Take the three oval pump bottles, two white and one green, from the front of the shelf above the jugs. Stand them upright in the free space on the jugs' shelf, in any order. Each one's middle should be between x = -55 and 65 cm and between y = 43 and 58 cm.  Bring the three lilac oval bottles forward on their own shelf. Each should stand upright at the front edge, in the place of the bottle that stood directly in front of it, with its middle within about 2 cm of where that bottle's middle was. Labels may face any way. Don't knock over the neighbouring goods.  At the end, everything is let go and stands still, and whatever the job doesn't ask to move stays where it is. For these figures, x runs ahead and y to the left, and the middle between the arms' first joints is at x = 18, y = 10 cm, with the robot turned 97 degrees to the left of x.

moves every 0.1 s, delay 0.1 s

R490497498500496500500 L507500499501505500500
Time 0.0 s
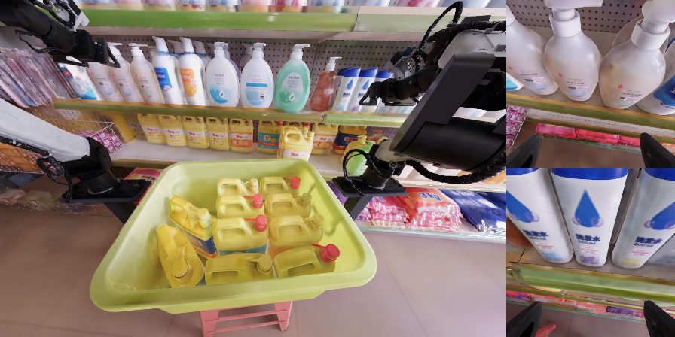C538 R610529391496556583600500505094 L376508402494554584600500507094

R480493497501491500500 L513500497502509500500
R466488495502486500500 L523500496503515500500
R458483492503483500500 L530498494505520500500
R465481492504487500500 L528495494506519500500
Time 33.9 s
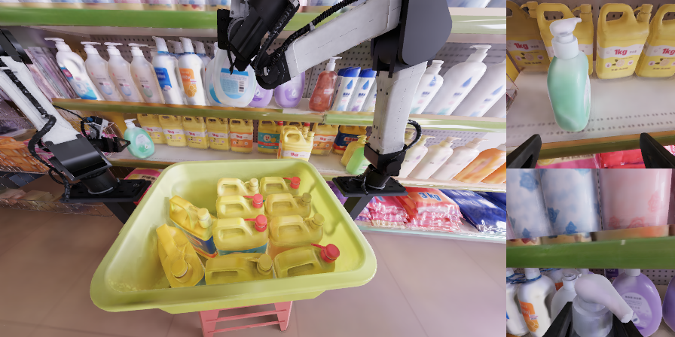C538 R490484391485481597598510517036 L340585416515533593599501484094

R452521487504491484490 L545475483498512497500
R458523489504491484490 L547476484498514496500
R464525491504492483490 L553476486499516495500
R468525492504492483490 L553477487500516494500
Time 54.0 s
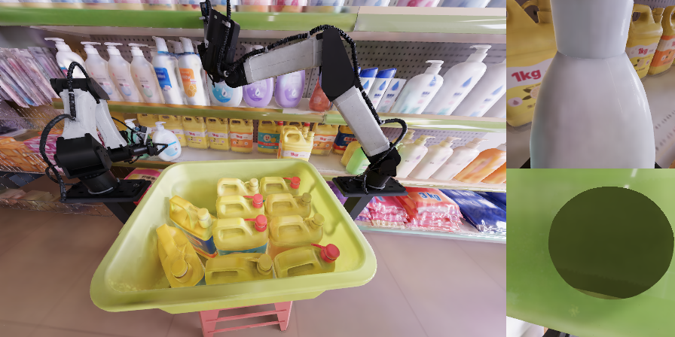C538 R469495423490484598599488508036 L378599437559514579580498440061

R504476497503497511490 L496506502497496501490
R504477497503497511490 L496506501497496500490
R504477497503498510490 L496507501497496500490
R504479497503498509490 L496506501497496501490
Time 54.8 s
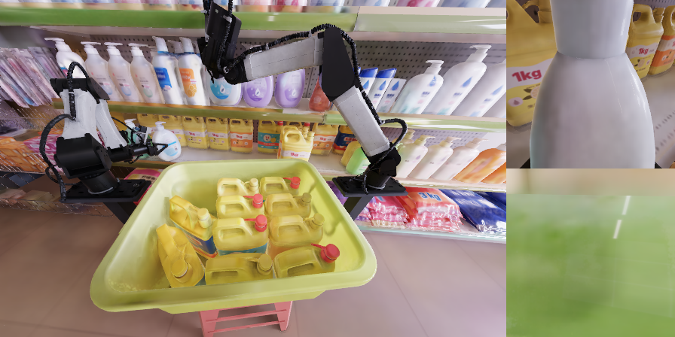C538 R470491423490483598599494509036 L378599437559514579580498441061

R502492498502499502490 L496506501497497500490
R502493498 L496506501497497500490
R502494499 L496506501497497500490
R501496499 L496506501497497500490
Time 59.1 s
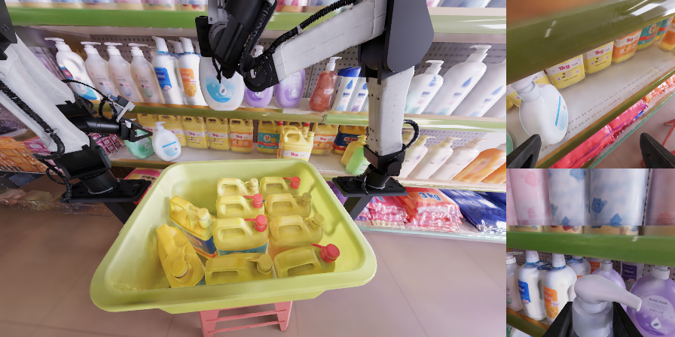C538 R477487386474480594596499527036 L388563402555541572578505437094

R498507501 L549456480502519487500
R500503501 L550454480502519486500
R502499501 L550454479502519485500
R503497500 L539463483501515485500
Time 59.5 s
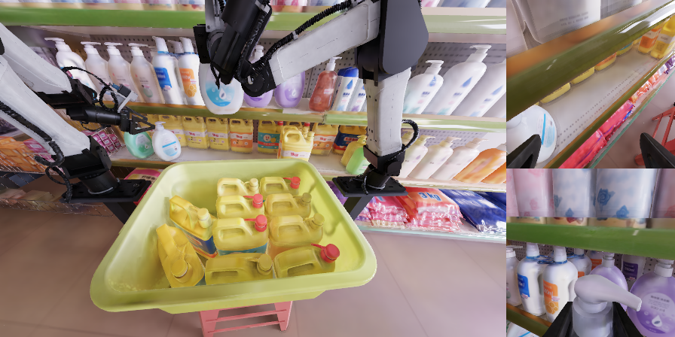C538 R475489387473481594596496526036 L398554399564541565569507428094

R504496500 L538462483501516484500
R503497501 L540461482500517483500
R503497500 L546453481502520483500
R502498501 L537459483502516484500
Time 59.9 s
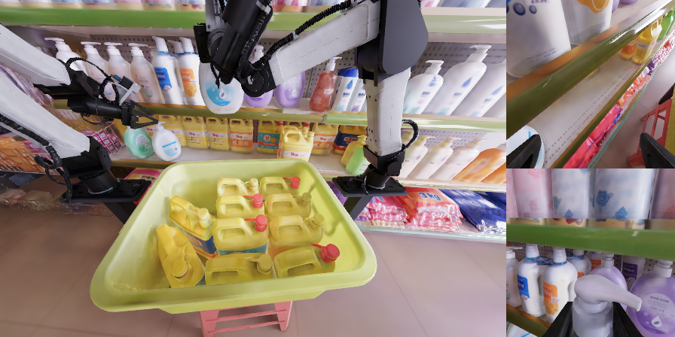C538 R475489386474480594596496526036 L407547397573538557559505420094

R502498501 L537458482501516483500
R502499500 L539458481500517482500
R502498500 L544452480501519481500
R501498501 L545449480501520480500
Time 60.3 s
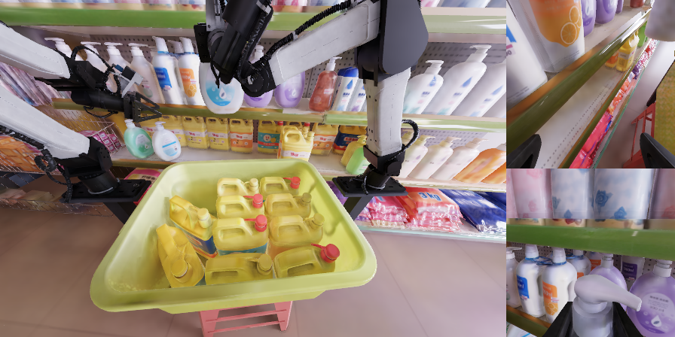C538 R476489387474480595597497526036 L416540394581534548549504413094

R501498500 L543447481502521481500
L542446481502521481500
L539446481502521482500
L535450481502520483500
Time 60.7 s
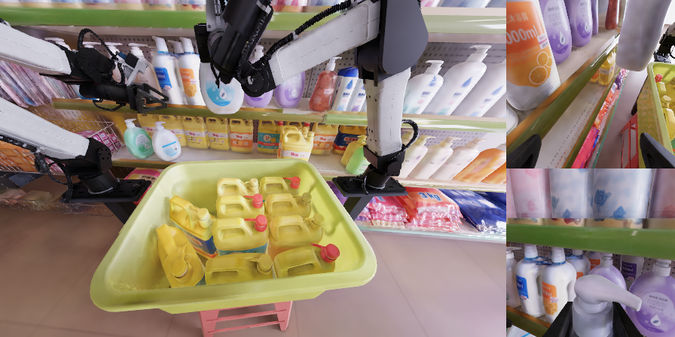C538 R476489387474480595597497525036 L427531391590526536537501407094

L531453481502519485500
L526458482502518487500
L521463482501516489500
L518467482501515490500
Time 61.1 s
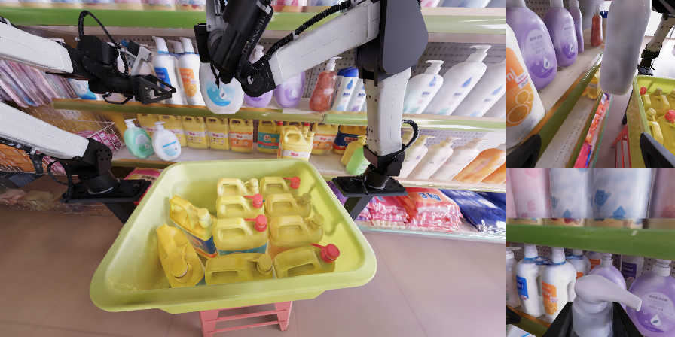C538 R476489387474480595597497525036 L434524390594519528528499404094

L516472482500514491500
L515475482500514491500
L514476483500514492500
L513477483500514492500
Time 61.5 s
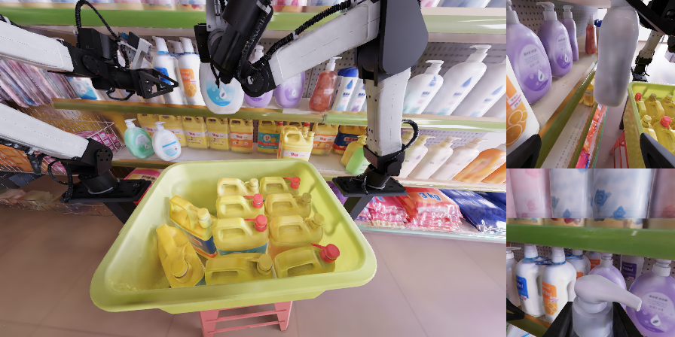C538 R476489387474480595597497525036 L438519389596514523524500403094

L513479482499514493500
L513479482500514493500
L511481483500513494500
L508483484500512494500
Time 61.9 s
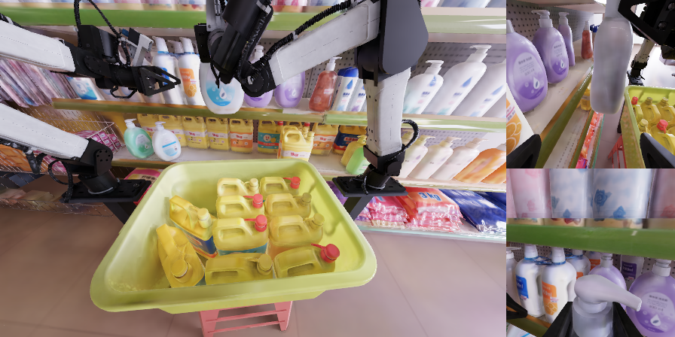C538 R476489387474480595597497525036 L440517389597512520521499402094

L506485484499511495500
L506486483499511495500
L506488483499511496500
L506488483499511496500
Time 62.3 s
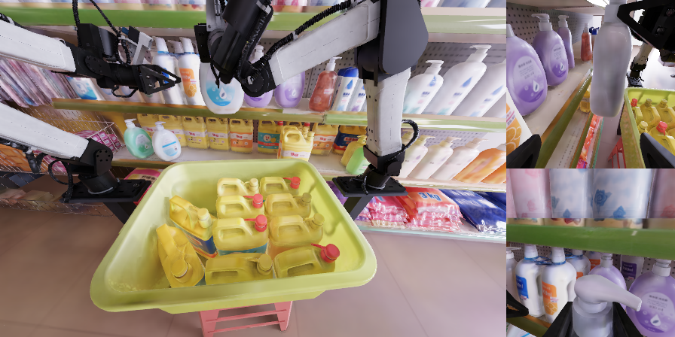C538 R476489387474480595597497525036 L441516389597510520520499402094

L505489485500510496500
L503491488500508497500
L502494491500506498500
L501497493500504499500
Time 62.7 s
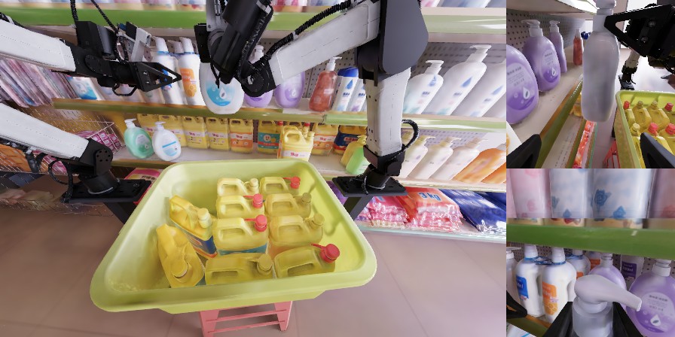C538 R476489387474480595597497525036 L442514386599508514514498401094

L501499496
hold
hold
hold
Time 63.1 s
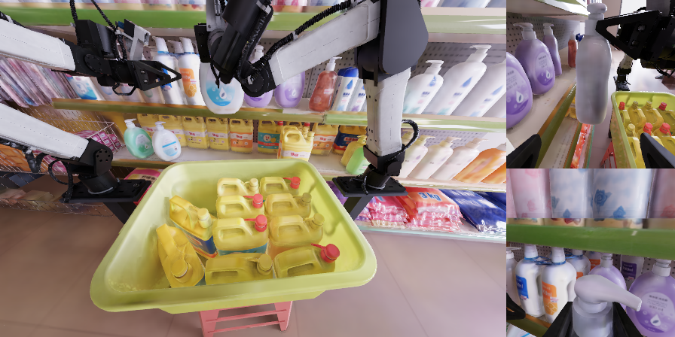C538 R476489387474480595597497525036 L442513385599507510510498401094

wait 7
L512502503500503502500
L525503505500507503500
L537504509500508504500
L541507513500507505500
L528509513500502504500
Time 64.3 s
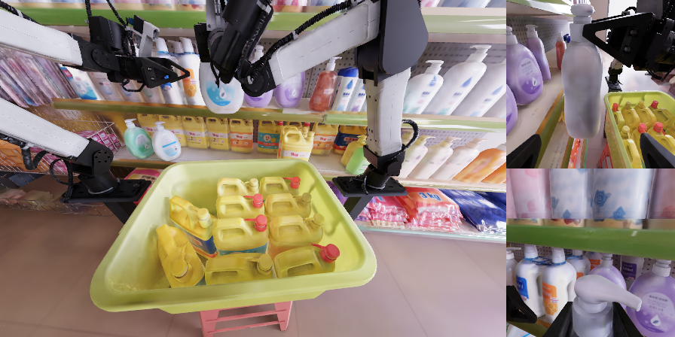C538 R476489387474480595597497525036 L451512384600508499499498400094

L527505511502499504500
L530501509503498504500
L539501508503498505500
L541503510502497505500
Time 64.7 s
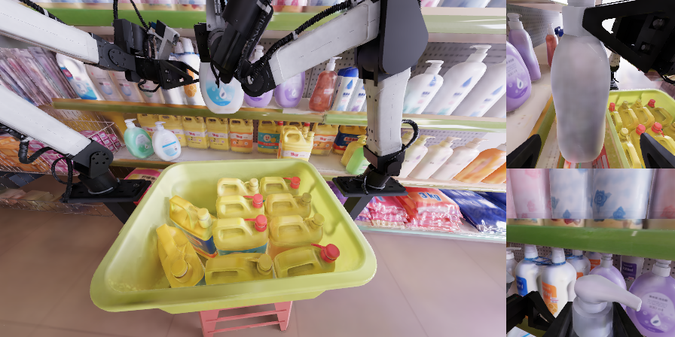C538 R476489387474480595597497525036 L461513384599513494494497400094

L538505512501495505500
L536504513501494505500
L523503514501494503500
L512502513501494502500
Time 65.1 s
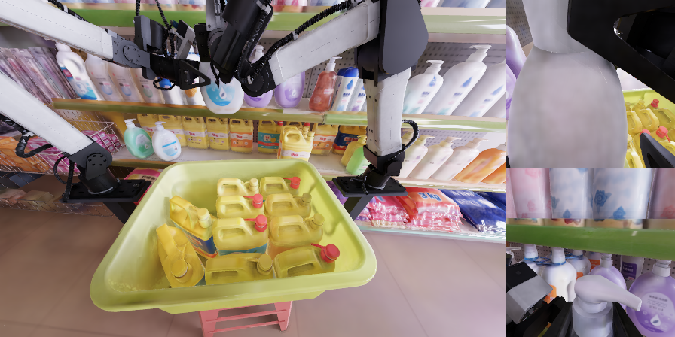C538 R476489387474480595597497525036 L473514383598518492493498400094

L503503513500494501460
L502503511500496500460
L502502509500497500460
R501500503 L502502505499499500460
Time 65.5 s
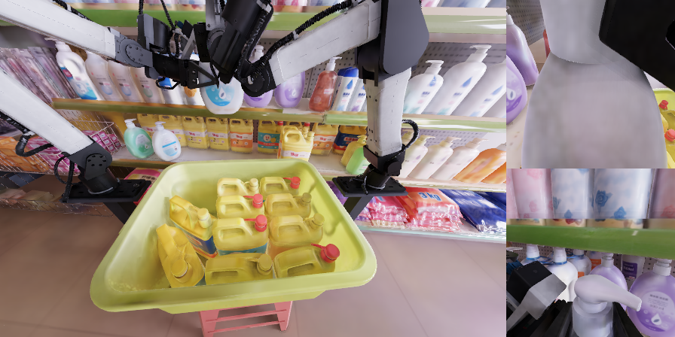C538 R476489386474481595597497526036 L475514385598519497497499400060

R501500503 L502501505499499500460
R501500503 L502501504499499500460
R500505502 L501493504
R499511501 L501486503
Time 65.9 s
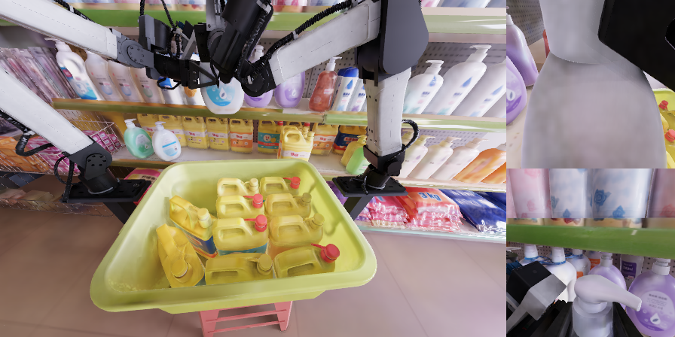C538 R476489386475481595597497525036 L475514386598519497497499400060

R499511500 L500486502
R498512499 L499488502
R497513498 L499489501
R497513498 L499489501
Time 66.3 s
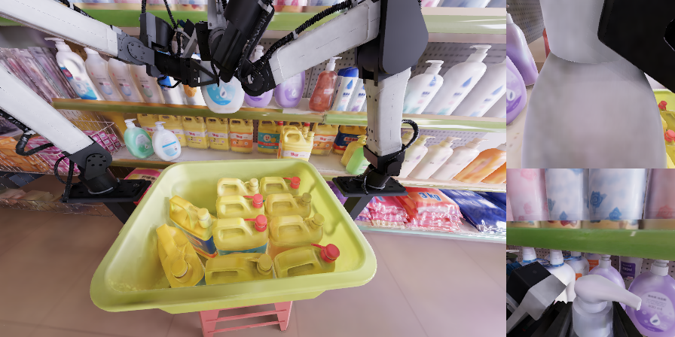C538 R477488387476480595597499525036 L476514386598520496497498400060

R497514498 L499489501
R497514498 L499489501
R496514498500499497518 L499490501
R496514499500498497518 L499490501
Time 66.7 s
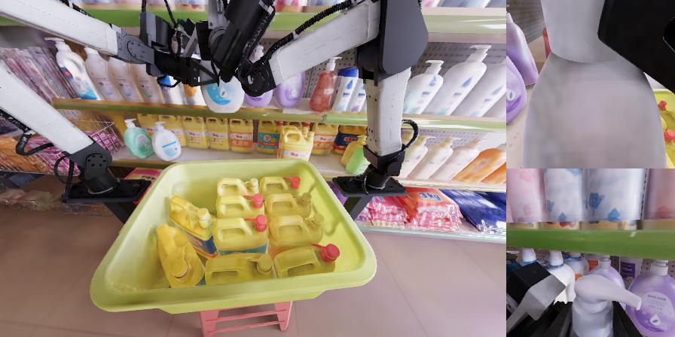C538 R477488387476480595597500525036 L476513386598521496497497400060

R495513498500499496516 L499490501
R496517500498501493500 L500486500505501496490
R496516501498502493500 L501485499507502495490
R496516501498502493500 L501485499507502495490
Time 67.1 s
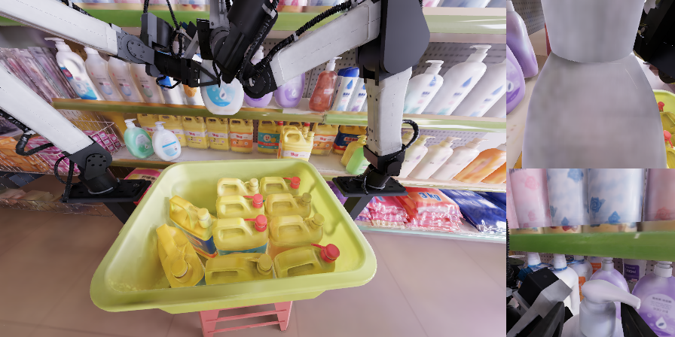C538 R477488386474477594596503528052 L475515386597523497499492400060

R502517495498502493506 L501485499507502495490
R508518488498502493506 L501485499507502495490
R513519484498503494500 L501485498507502495490
R516521484497504495500 L501485497507503495490
R511523492497505495500 L498500497506502496490
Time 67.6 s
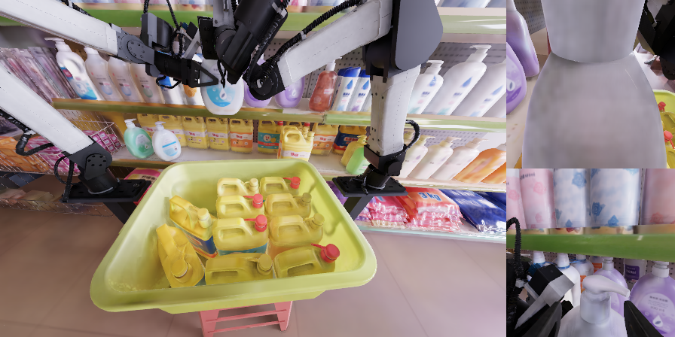C538 R479487381470476592595502531058 L475515387597524498500492400060

R507525500496506494500 L495514497506502496490
R513528508493508493460 L492529497506501496490
R521532512491509491460 L489542496504501498490
R527533515489510491462 L489542496504501498490
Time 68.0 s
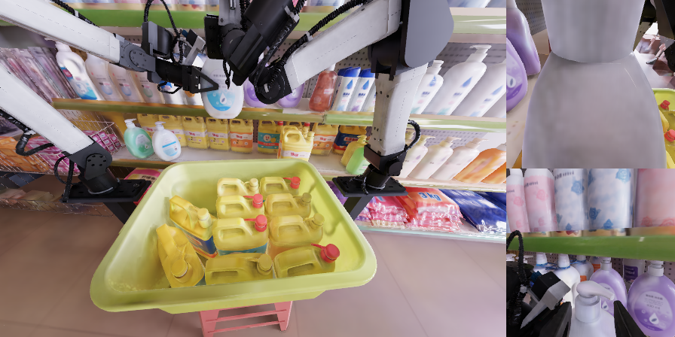C538 R483487379470475592595503532029 L474521387597523500501493400060

R532536520487511491482 L490536497506502497490
R535541523486512490495 L492532499507502496490
R538548526485512488500 L493534499507502496490
R529547524487512488500 L494527497506503496490
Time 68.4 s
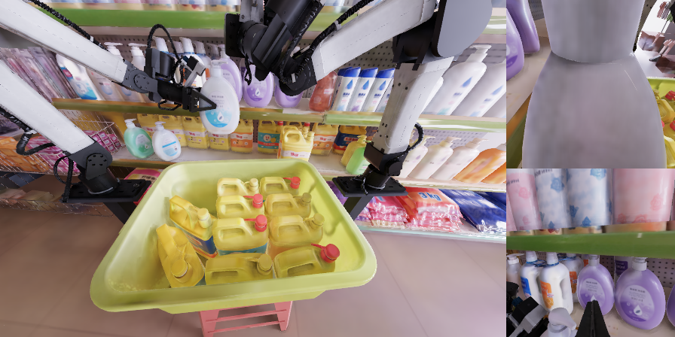C538 R492486380470480593595506532000 L471533387597524502504492400060

R528549526488512488500 L494529496505504497490
R527553528488512487500 L494530496506504497490
R532558532488512486500 L493535496506504496490
R527550527490511488500 L494530494505504497490
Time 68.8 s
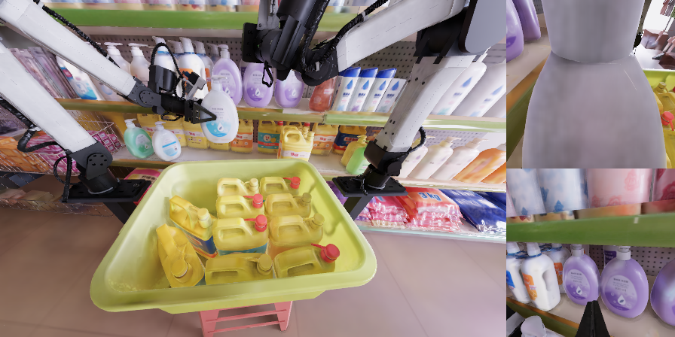C538 R501491386472488595596506529000 L470542388597524503505493400060

R527548526491510489500 L494532493504504497490
R528549527491509489500 L494531493505505497490
R533552532491509488500 L493535494505505496490
R528545527492509489500 L492529493504505497490
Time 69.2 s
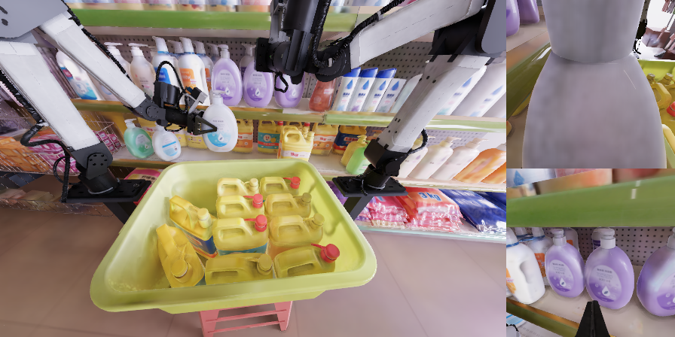C538 R511499394475497597597506525000 L468555389597524504505494400060

R528544526492509490500 L492531491504505498490
R529545526492508490500 L493530490505506497490
R536549531492509489500 L493535490505506497490
R532542526493509490500 L492531488503505498490
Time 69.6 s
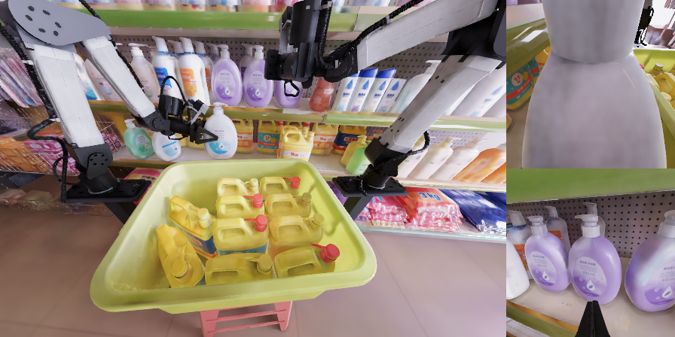C538 R518505401475503597597505524000 L468565391597524504505495400060

R530539525493509491500 L490532487502505498490
R529538524493508491500 L491528486503506497490
R532540525493509490500 L491529486503506497490
R531538524493509491500 L491527486502506498490
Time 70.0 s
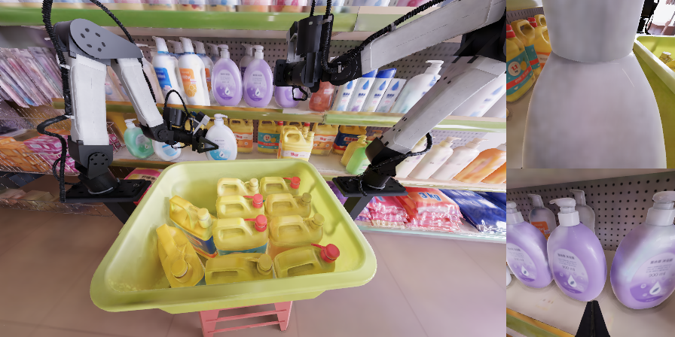C538 R525510406476508597597505524000 L467574392597524504505496400060

R524534518494508491500 L493517486502506497490
R521531516494508492500 L494511487503506497490
R520530514495509492500 L496508487503507497490
R521529514495509492500 L496509487502507497490
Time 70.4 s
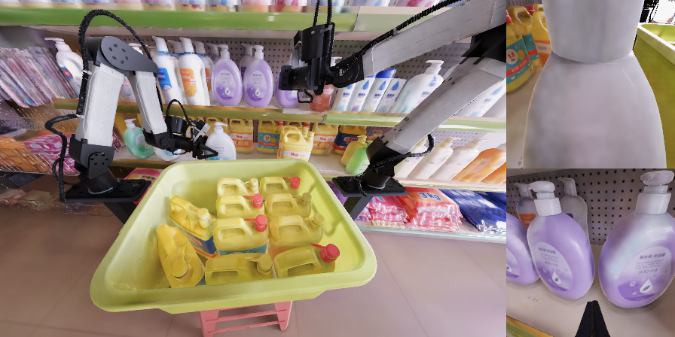C538 R530514411476512596597504524000 L465582392597525505506495400060

R521528513495510492500 L495511485501506498490
R521527513496510492500 L493512483499506498490
R520526513496510492500 L493512482499506499490
R521527513496510492500 L493512483499506499490
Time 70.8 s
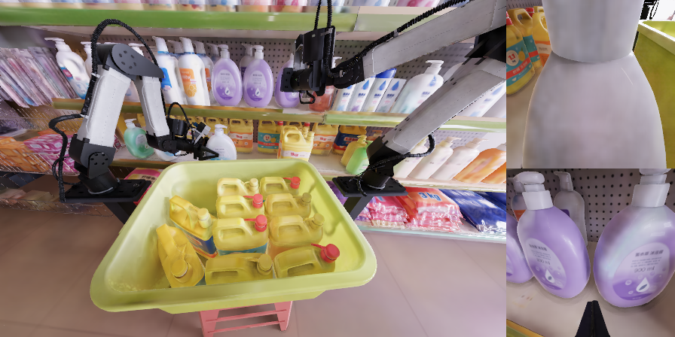C538 R532516413476514596597504524000 L465584393597524504505498400060

R520524512496510492500 L494510484499506499490
R518523510497510493500 L494507483499506498490
R516522509497510493500 L494505482498506498490
R516522508497510493500 L494504481498506498490
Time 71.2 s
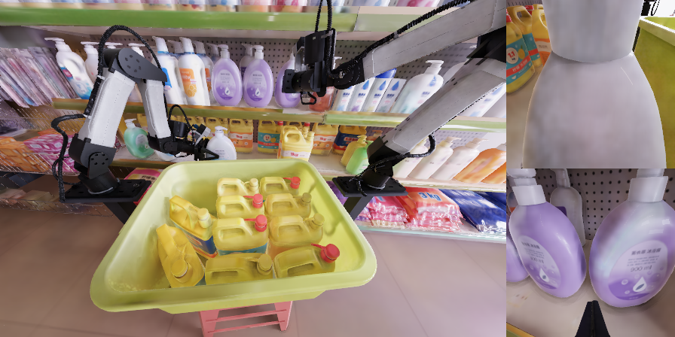C538 R534517414476515596597504524000 L465587394597524504505499400060

R516521509497511493500 L494504481498506499490
R516521509497511493500 L494504482497505499490
R515519508498510493500 L494505482497505500490
R512517506498509493500 L494505484497503500490
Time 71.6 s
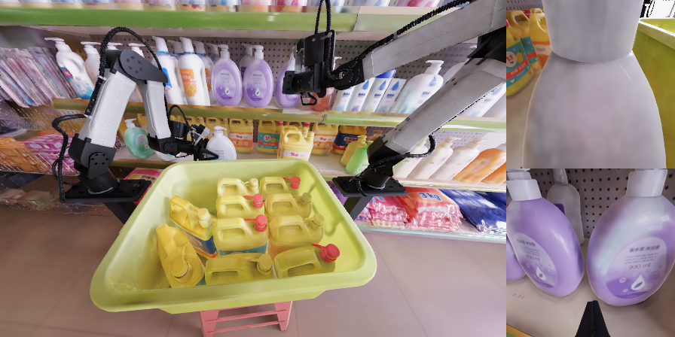C538 R535519415477517596597503523000 L465586393598522502502500400060

R509513504499507495500 L496505487497502501490
R507505503500506497500 L498504493
R505500502501504499500 L499502498
R503498501
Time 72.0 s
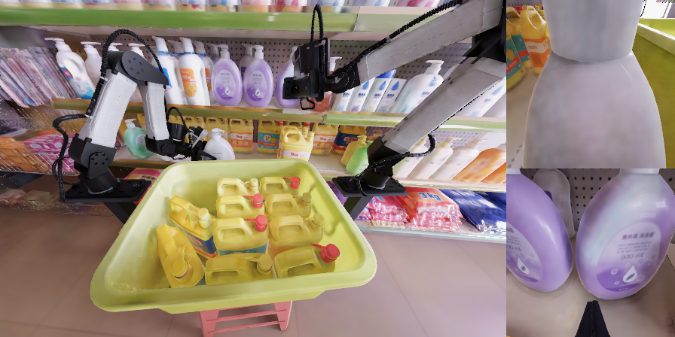C538 R537523416483519597598499517000 L464587389598522499500498400060

hold
hold
R498499500
R498499500
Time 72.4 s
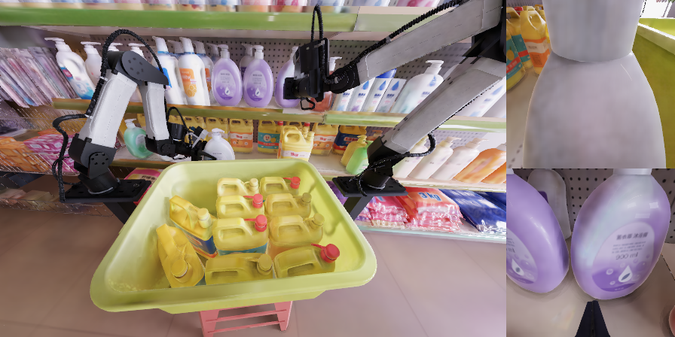C538 R538523416486519597599498515000 L464587389598522499500498400060

R498499500
R498498500
R498498500
R498498500
R498498500
R502498513 L490501511499496500490
R505498526 L479501520499491500490
R500497531 L469501529499487500490
R489493528501497502500 L465501532499486500490
R479487523502495503500 L469501530500488500490
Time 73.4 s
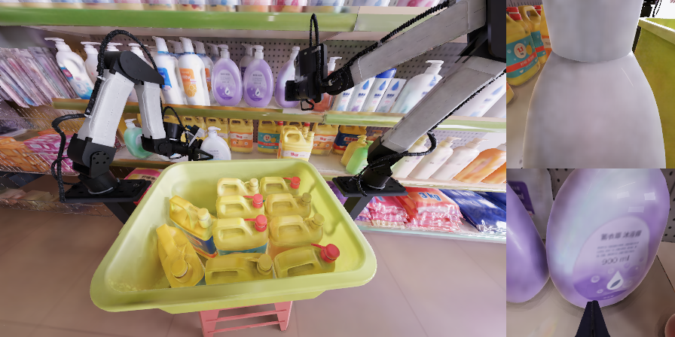C538 R542526423490521597599496511000 L458588394597522507508497400060

R476483522503495505500 L471501528500489499490
R477484523503495504500 L472501529500490499490
R480485523503496504500 L474502529500490499490
R481485528503497504500 L474502533500490498490
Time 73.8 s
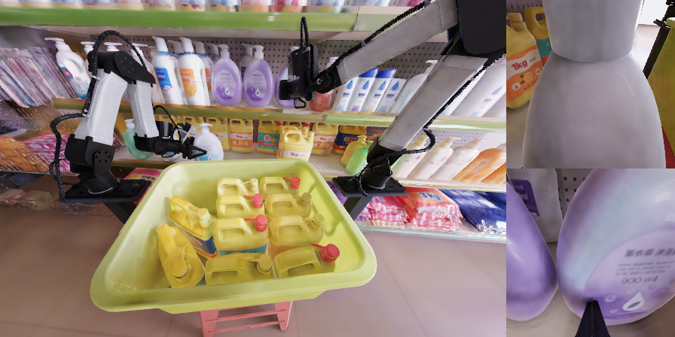C538 R536527430488522597599496513000 L446588405594522524525498403060

R483485532503498504500 L474502535500490498490
R487485527503498503500 L481501528500493498490
R491486527503498503500 L481500530500493497490
R494486528503498503500 L481501533499492497490
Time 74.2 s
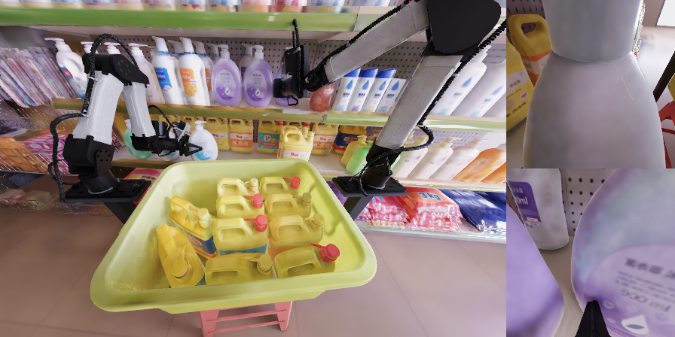C538 R532527438487523596599496515000 L438588415591521535536500407060

R495486525504499503500 L484502528498494497490
R497487517504499503500 L481500532499492497490
R498487509504499503500 L479500536499491496490
R498486506503500503500 L483501530499493497490
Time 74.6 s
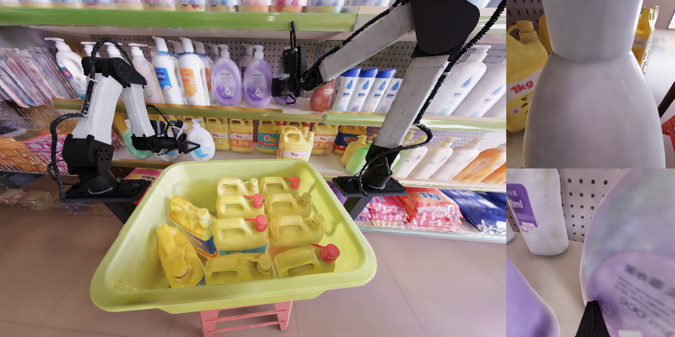C538 R531527443486522596599497515000 L432589423589520542543499410060

R498486506503500503500 L485507527499494497490
R498487506503500502500 L488511523500494498490
R502482496503500502500 L494518519500496498490
R506480484503500502500 L496520515501497498490
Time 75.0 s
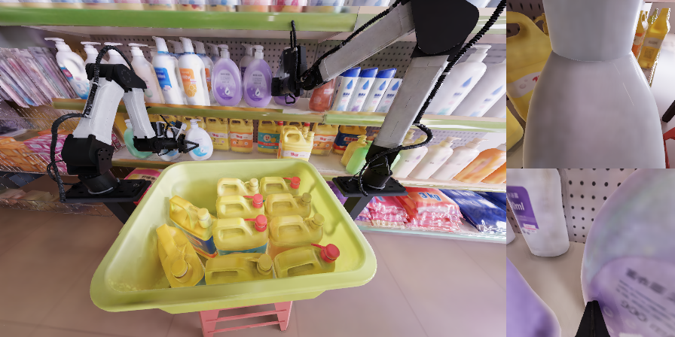C538 R530526444485522596599497516000 L428592429587519546547497412060

R513482472502500502500 L497519513503497499490
R520484461 L497516514505497499490
R523491454 L497510511504497500490
R521499453 L496506510502496500490
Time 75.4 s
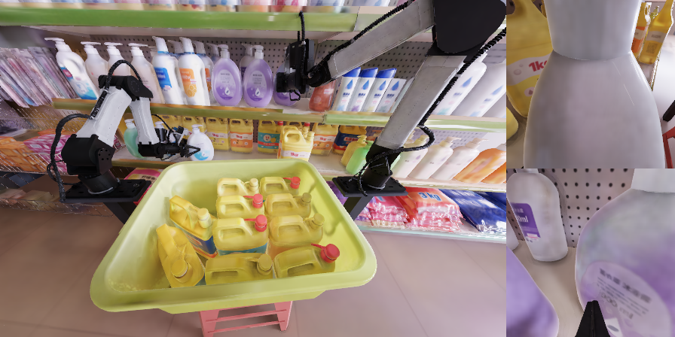C538 R534521440485519597599499515000 L428600430587518545547496412060

R508506458 L496506509500495500490
R496508463498502498500 L495506509500495500490
R479510476498502498500 L496506509499495500490
R471512486497503498500 L495506509499495500490
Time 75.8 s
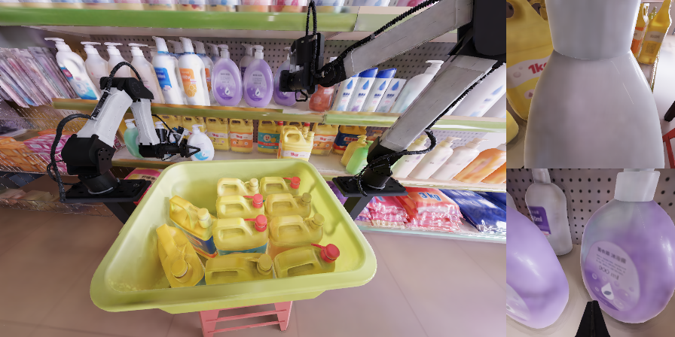C538 R535519428484516597599500516000 L428600430588517545546498411060

R465512496497505498500 L495506509499495501490
R461507499498505499500 L495506507499495501490
R460504498499504499500 L496506506499495501490
R461504498499504499500 L496506505499495502490
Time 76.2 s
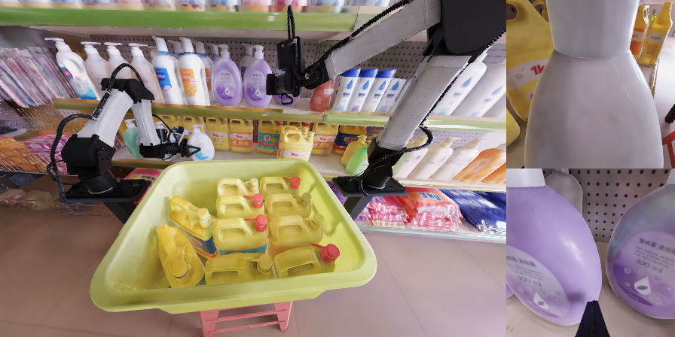C538 R522521426486518597599499515000 L428600431588515545546498411060

R460505497499504499500 L496506504499496502490
R459507497498503498500 L496506503498496502490
R460508497498503498500 L497506503498497502490
R463509502498503497500 L497506502498498502490
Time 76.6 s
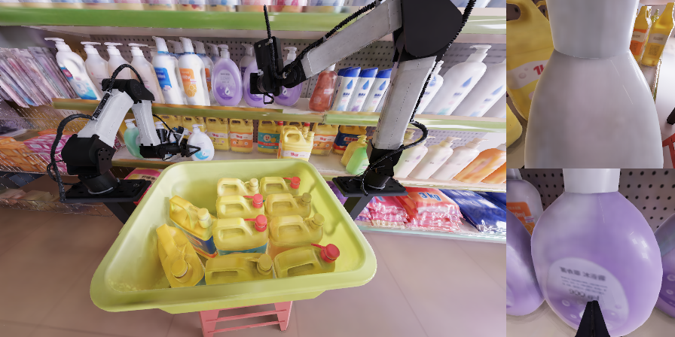C538 R507521428487517598599500513000 L428600432587515547547498412060

R466509505498503497500 L498506501
R476509515498502496500 L498506500
R487509523498502496500 L498506500
R496510528497502496500 L498506500
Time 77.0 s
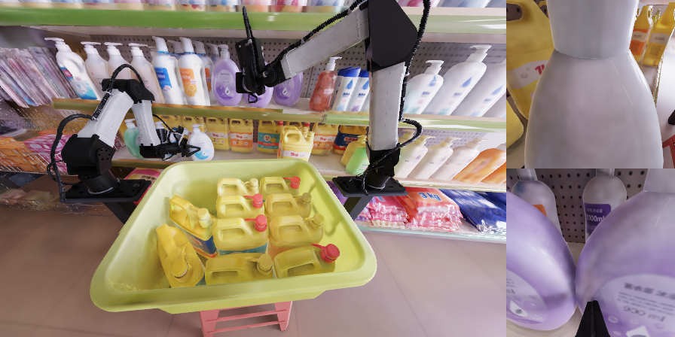C538 R496521431488516598599502512000 L428600432587515547548498412060

R502510536497501495500 L498506500
R507510538497501495500 L498506500
R509511536497501494500 L499506500
R508511523497500494500 L499506500
